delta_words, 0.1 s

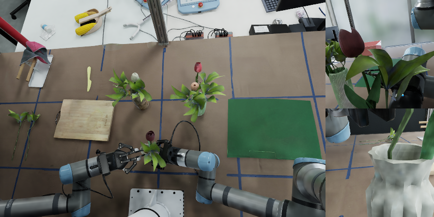R -219 1017 138, -89 40 20, 22 0 98, 59. L -224 877 115, 92 27 29, 25 18 -95, 17. Camera 1093, -14 93 33, 99 15 0

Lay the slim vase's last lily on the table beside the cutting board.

R right 0 tipaway 0 close 41 L right 33 down 10 away 10 tipaway 1 ccw 1 tipleft 1 close 1
